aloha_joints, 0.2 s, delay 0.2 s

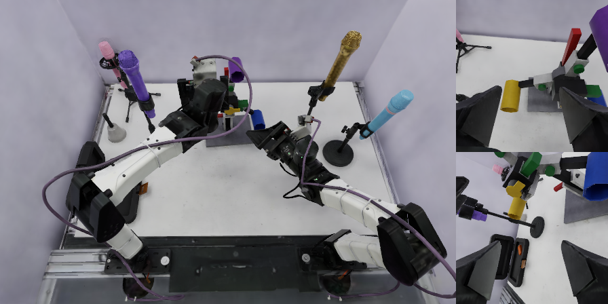R joints 30 71 31 32 -2 59, 325 -73 228, 84 53 -11, 19 -49 -85, 80. L joints -43 93 89 -19 -46 -18, 412 83 330, 96 10 -27, 10 -99 0, 79. Camera -157 12 948, 51 1 -86, -1 -100 -1
[-0.744, 1.626, 1.547, -0.329, -0.797, -0.309, 0.86, 0.517, 1.236, 0.543, 0.565, -0.032, 1.030, 0.87]

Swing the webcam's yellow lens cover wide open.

[-0.656, 1.535, 1.663, -0.470, -0.714, -0.240, 0.87, 0.494, 1.304, 0.620, 0.620, -0.117, 0.847, 0.87]
